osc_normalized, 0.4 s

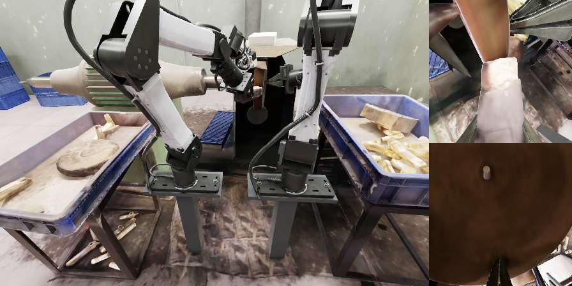R 373 -109 531, 43 87 -25, -35 -9 -93, 0. L 289 -27 517, 54 -43 -72, -61 -80 2, 41. Camera -417 -8 762, 83 13 -54, 11 -99 -6

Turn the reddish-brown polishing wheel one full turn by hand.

[-0.009, 0.009, -0.058, -0.054, -0.012, -0.023, 1.00, 0.000, 0.000, -0.001, 0.000, 0.000, 0.000, 1.00]
